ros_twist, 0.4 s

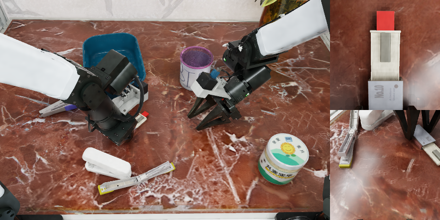R 249 -68 49, -36 77 -53, 91 42 -1, 38. L 237 110 15, 26 -21 -94, -64 -77 0, 41. Camera -164 24 571, 65 -2 -76, -1 -100 2

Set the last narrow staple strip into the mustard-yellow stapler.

right_twist: {linear: {x: 0.000, y: 0.000, z: 0.000}, angular: {x: 0.00, y: 0.00, z: 0.00}}
right_gripper: {position: 0.038}
left_twist: {linear: {x: -0.002, y: -0.001, z: 0.004}, angular: {x: 0.01, y: 0.00, z: 0.00}}
left_gripper: {position: 0.040}
